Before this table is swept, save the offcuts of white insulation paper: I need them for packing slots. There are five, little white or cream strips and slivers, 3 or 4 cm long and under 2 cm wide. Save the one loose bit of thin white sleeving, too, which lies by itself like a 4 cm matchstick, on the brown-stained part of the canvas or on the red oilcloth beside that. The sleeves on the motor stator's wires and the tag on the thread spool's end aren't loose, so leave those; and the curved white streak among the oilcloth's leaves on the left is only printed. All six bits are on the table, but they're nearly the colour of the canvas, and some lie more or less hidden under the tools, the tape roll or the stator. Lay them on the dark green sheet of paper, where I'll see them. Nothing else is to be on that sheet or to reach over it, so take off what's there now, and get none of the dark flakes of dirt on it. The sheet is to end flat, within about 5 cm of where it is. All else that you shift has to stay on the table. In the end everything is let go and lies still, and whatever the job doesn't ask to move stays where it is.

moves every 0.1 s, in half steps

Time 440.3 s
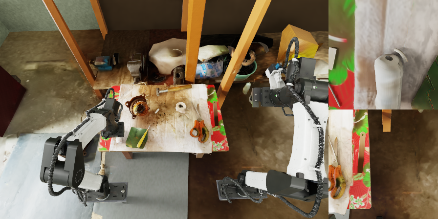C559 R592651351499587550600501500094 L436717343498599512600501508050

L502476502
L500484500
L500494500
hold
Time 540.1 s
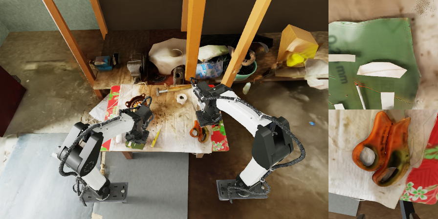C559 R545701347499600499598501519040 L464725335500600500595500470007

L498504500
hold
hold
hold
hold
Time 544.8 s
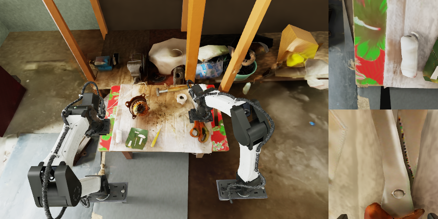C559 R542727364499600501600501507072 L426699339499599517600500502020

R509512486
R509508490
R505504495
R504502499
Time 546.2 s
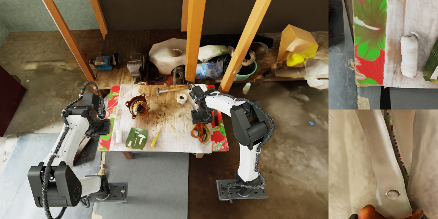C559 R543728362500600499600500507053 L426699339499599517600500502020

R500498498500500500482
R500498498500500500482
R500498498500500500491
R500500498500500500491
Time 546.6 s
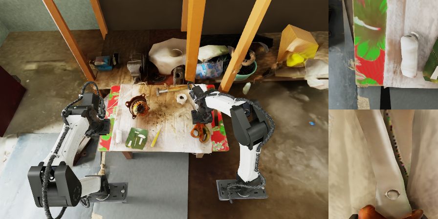C559 R543728362500600499600500507052 L426699339499599517600500502020

R500486498500500500491
R500472498
R500446498
R500420498
R498398502
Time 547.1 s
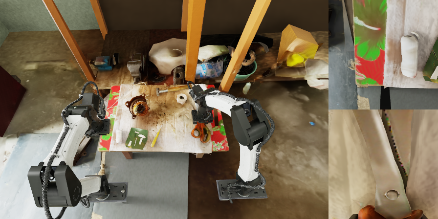C559 R544726362501600497600499507052 L426699339499599517600500502020

R497386505
R500394500
R501410494
R504434491
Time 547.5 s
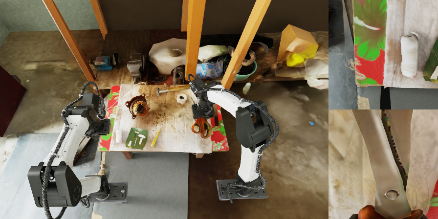C559 R543716363500600498600500507052 L426699339499599517600500502020

R504450493
R501456496
R498458500
R497458503505500503490
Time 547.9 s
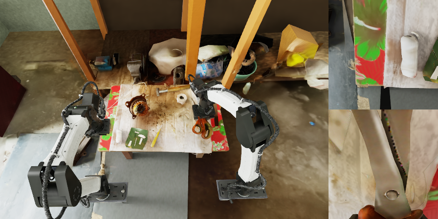C559 R544715362501600496600499507052 L426699339499599517600500502020

R497458505507500504490
R497462505507500504490
R498474502
R500488500
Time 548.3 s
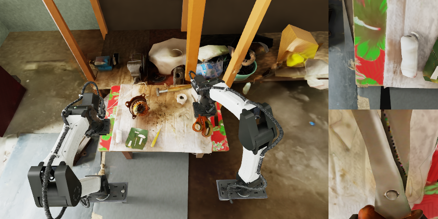C559 R543709362500600500600500507052 L426699339499599517600500502020

hold
R500506500
R500504500
R498504502
R500506502
R500504502
R500504502
R498504502
R498504502
R500504502
R470504495
R441504491
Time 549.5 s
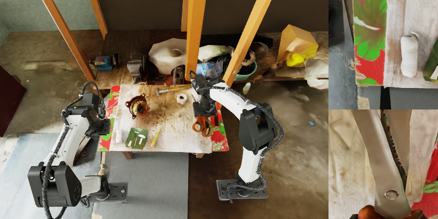C559 R543709362500600500600500508052 L426699339499599517600500502020

R403504486
R374512476
R382528469493506496490
R403538468491510496490
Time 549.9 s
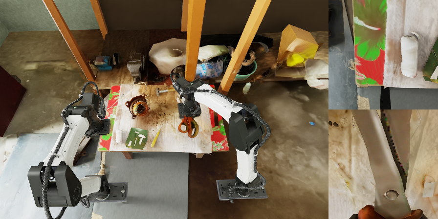C559 R523708361497600503599502512052 L426699339499599517600500502020

R440552476491512494490
R461562483491512494490
R480570489493510496490
R485576495496508499490
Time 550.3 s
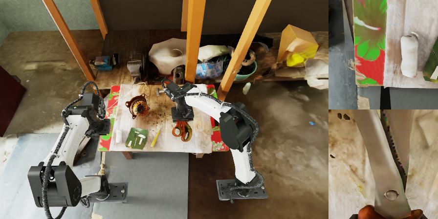C559 R518714358500600500600500509052 L426699339499599517600500502020

R487576495498506500490
R489576493
R489570493
R489564493
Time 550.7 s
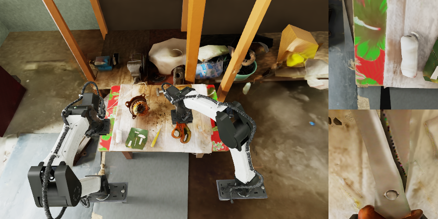C559 R517721359500600500600500508052 L426699339499599517600500502020

R490558491
R492556490
R492550488
R493542486
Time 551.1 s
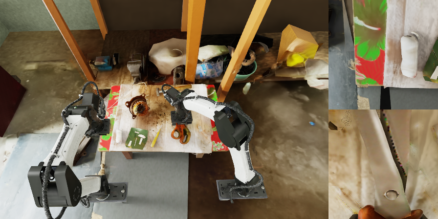C559 R517724359499600500600501508052 L426699339499599517600500502020

R494536488496502499526
R495534487497502497526
R495534485495502497517
R497534485495502497500
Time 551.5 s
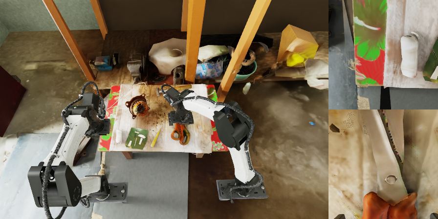C559 R516725359499600501600501508077 L426699339499599517600500502020

R497532485495502497500
R500524490
R499494496
R498468502
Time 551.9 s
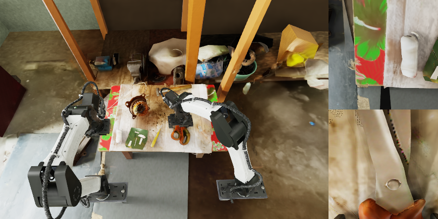C559 R517729357501600499600499507077 L426699339499599517600500502020

R498448502
R498428502
R500420500
R503420497
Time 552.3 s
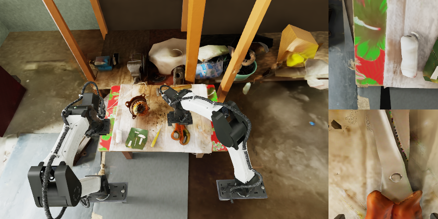C559 R516724359501600499600499507077 L426699339499599517600500502020

R506434491
R506442491
R504448493
R503448497
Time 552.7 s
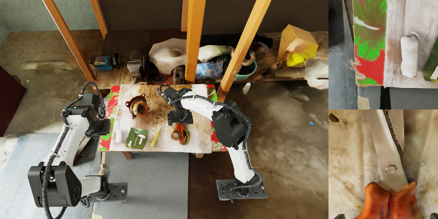C559 R516723358502600497600498507077 L426699339499599517600500502020

R500448500505500505500
R498448500505500505500
R498454502505500505500
R498466502
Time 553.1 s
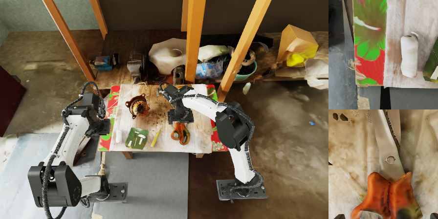C559 R516717358500600499600500507077 L426699339499599517600500502020

R500486498
R503502497
R500508498
R500508500
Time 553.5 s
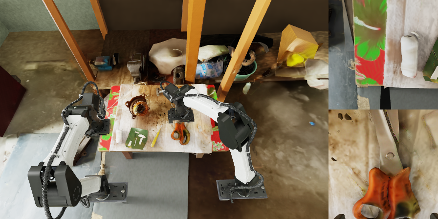C559 R516715358500600499600500507077 L426699339499599517600500502020

R500508500
R500508500
R500508500
R500506500
R500506500
R500506500
R500506500
R525492498500496500491
R550478495500492500491
R593480488500486500482
R623474493503482503482
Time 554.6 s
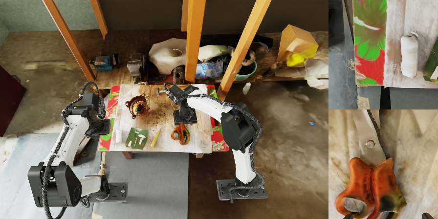C559 R525716354502600495600498509058 L426699339499599517600500502020

R621478499505480503482
R601484507509478506485
R568504509509476506486
R550520507509478504492
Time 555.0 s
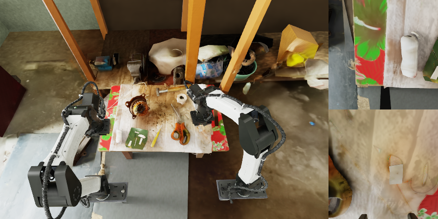C559 R542715353502600495599499515035 L426699339499599517600500502020

R524516510509482504500
R511506515509488504500
R501492521511492505500
R502490519511494505500
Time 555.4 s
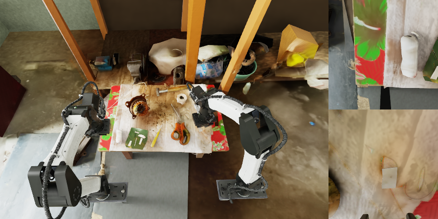C559 R544717352501600495598500519034 L426699339499599517600500502020

R503490515509496504500
R503490513509496504500
R504492509508498502500
R503496505
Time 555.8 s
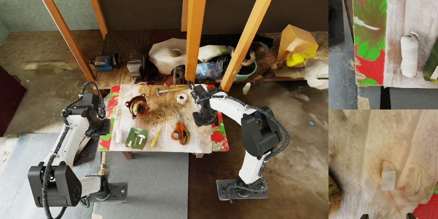C559 R544716354500600498598501521034 L426699339499599517600500502020

hold
hold
hold
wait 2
R504516501
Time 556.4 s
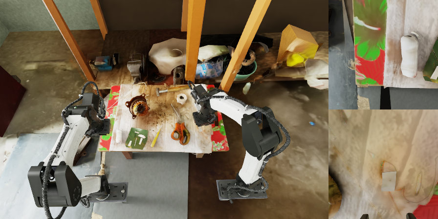C559 R544716354499600499598501521034 L426699339499599517600500502020

R503530503500504500500
R503544503
R503552507500506500500
R500552508498506500500
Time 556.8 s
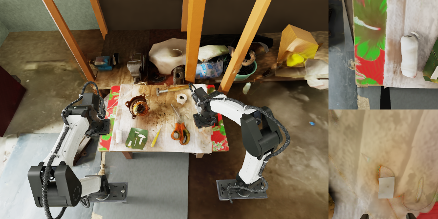C559 R545720354499600500598501520034 L426699339499599517600500502020

R498552508498506498500
R499552504497506497500
R500550500495506497500
R500548498495506497500
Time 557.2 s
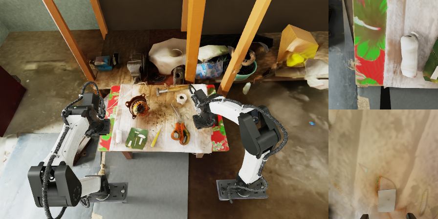C559 R544724355498600502598501520034 L426699339499599517600500502020

R500546498495506497500
R501542496493506496500
R501536496493506496500
R501530496493506496495
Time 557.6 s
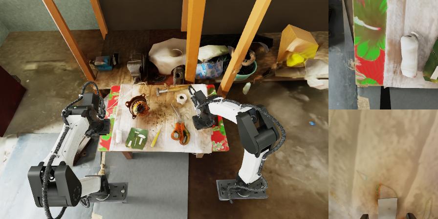C559 R544727355498600502598501520033 L426699339499599517600500502020

R501526496493504496495
R503526495493504496494
R503526495493506496494
R501522494495504497494
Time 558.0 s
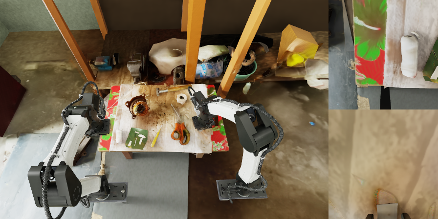C559 R544729355499600500598501519024 L426699339499599517600500502020

R500512498497504497494
R498508498498502500494
R498508498498500500494
R498508498498500500494
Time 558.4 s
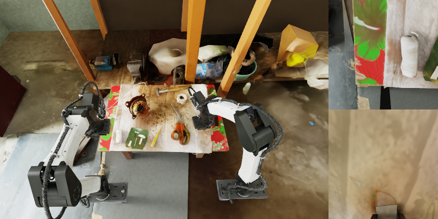C559 R545729355500600500598500518016 L426699339499599517600500502020

R499508496496500499494
R499508496496500499495
R499508496496500499495
R499508496496498499495
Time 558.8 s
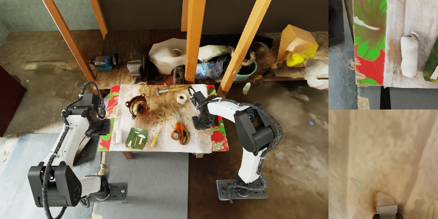C559 R544729355500600500598500517014 L426699339499599517600500502020

R499508496496498499507
R499492496
R499478496
R499446496
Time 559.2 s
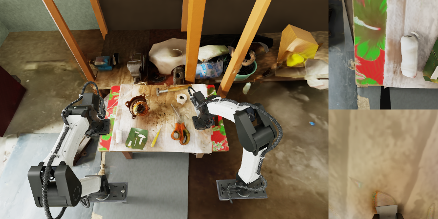C559 R545728355500600500598500517014 L426699339499599517600500502020

R499416496
R499408496
R502408492
R505426487
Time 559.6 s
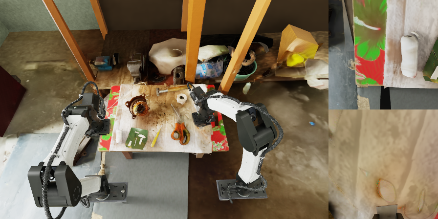C559 R544722356501600498598499517014 L426699339499599517600500502020

R503438486
R503448488
R502452492
R501452496505498503500
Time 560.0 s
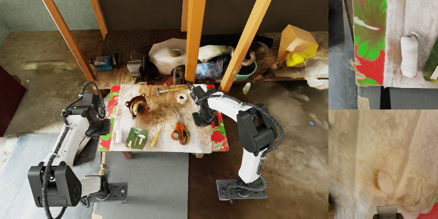C559 R545720355502600496598499517014 L426699339499599517600500502020

R498452498507498506500
R498456500507498506500
R498470502505498503500
R498490500
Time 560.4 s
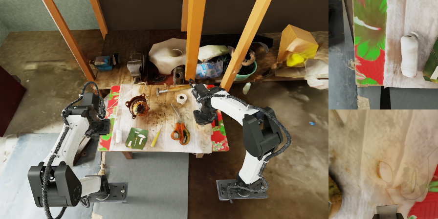C559 R544714355500600500598500517014 L426699339499599517600500502020

R498502498
R499506496
R498506498
R498506500
R500506500
R500506500
R500504500
R498504500
R498504500
R500504500
R478504499500486502500
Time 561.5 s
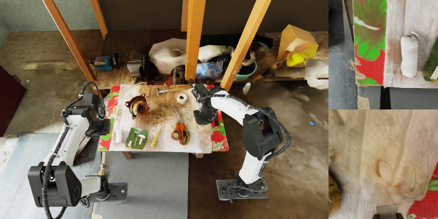C559 R545714355500600499598500518014 L426699339499599517600500502020

R453504498502472502500
R416504497505452503500
R385504499507436506500
R370506501509426506500
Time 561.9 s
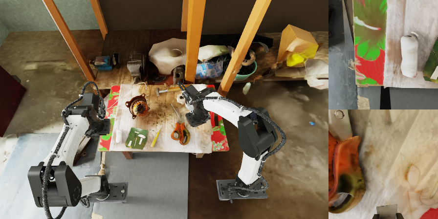C559 R533714353499600501591500541014 L426699339499599517600500502020

R370508503509424506500
R372508506510422509500
R370506505510420509500
R360506503510426510500
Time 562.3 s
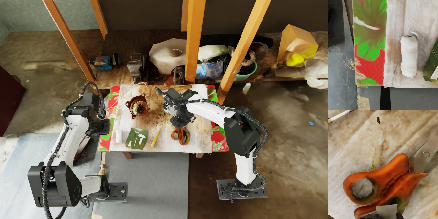C559 R513714353495600505568500574014 L426699339499599517600500502020

R348508500508432512500
R339510494505438513500
R339512488504444511500
R352514483500448508500
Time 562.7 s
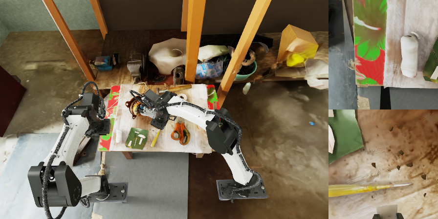C559 R486713354485598508541499591014 L426699339499599517600500502020

R365514480499452506500
R402528478495462503500
R433540479494472499500
R472554479493482494500
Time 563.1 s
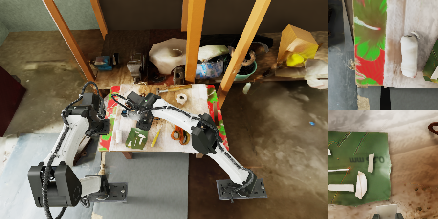C559 R469715353479598507523498597014 L426699339499599517600500502020

R489558485493490494500
R497556487495494497500
R495556487495496497500
R492552492
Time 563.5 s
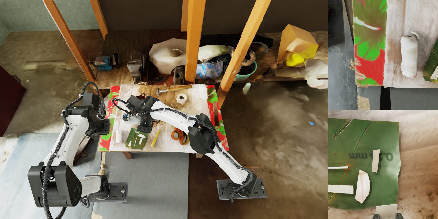C559 R471720351483599503520500598014 L426699339499599517600500502020

R482542496
R482540496
R484534496
R482526496
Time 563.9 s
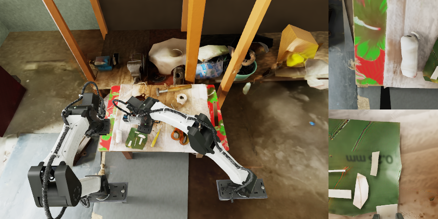C559 R471722351483598503520500598014 L426699339499599517600500502020

R484526496
R485526495
R485526495
R489526493
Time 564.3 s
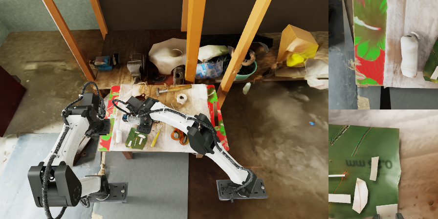C559 R469723351482598504520500598014 L426699339499599517600500502020

R494524492
R497514495
hold
R498496502
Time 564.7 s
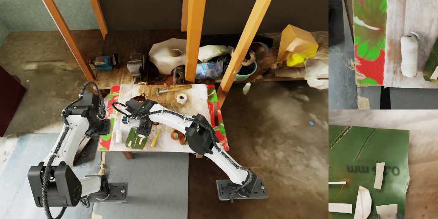C559 R469726350482598502519501598014 L426699339499599517600500502020

R500496502
R500496502
hold
R500496502
R500496502
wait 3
R500496502500500502514
R500496502502500502513
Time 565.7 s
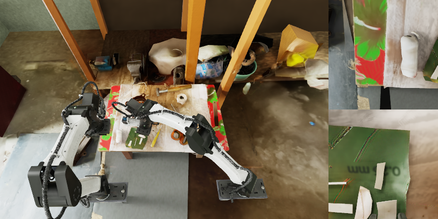C559 R469726350482598502519501598023 L426699339499599517600500502020

R500496502502500500507
hold
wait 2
R500470498
R499444494502500502500
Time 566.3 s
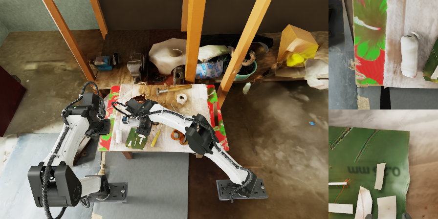C559 R468725351481598503519501598027 L426699339499599517600500502020

R498398481503500505500
R500364465505500507500
R504354454505502507500
R505348450504502509500
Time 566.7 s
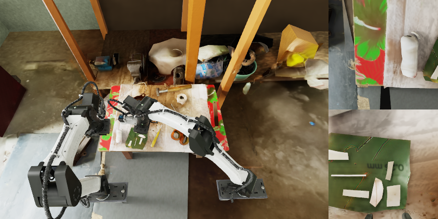C559 R466713347478598504517500599027 L426699339499599517600500502020

R507372461504504509500
R513404470503506507500
R519440480502506502500
R518458486500506500500
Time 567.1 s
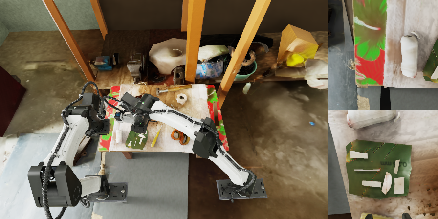C559 R465703344474596506517499599027 L426699339499599517600500502020

R517466488500506500500
R517466489500506500500
R517466489
R514462491
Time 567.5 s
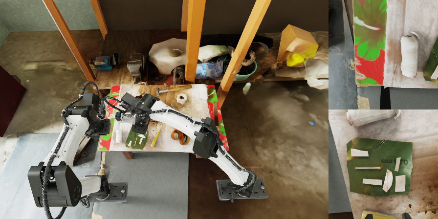C559 R466703344475597505518499598027 L426699339499599517600500502020

R512464492
R507474495
R505490497
hold
